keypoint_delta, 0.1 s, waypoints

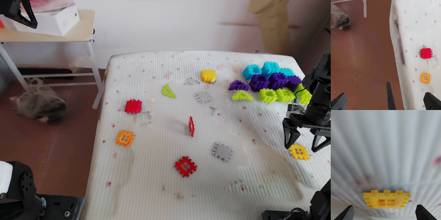R 415 479 297, -5 93 -36, 99 1 -13, 76. L -309 180 391, 5 88 47, 100 -1 -8, 95. Camera 501, 3 75 67, 100 -3 0

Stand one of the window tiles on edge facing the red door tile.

R502508503496501503505501502 L500500500505500500496500500
